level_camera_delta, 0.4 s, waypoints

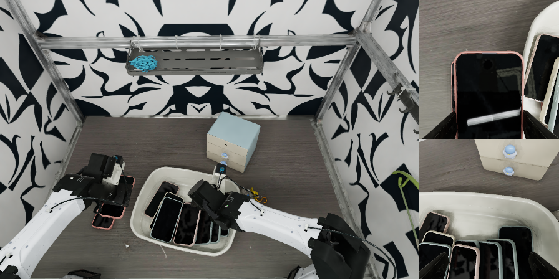R 10 777 381, -10 74 66, 98 20 -8, 91. L -303 767 375, -1 92 39, 99 6 -13, 74. Camera 910, 0 78 62, 100 0 0

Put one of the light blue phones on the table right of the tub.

R420502469487509505501 L446555523504504493459
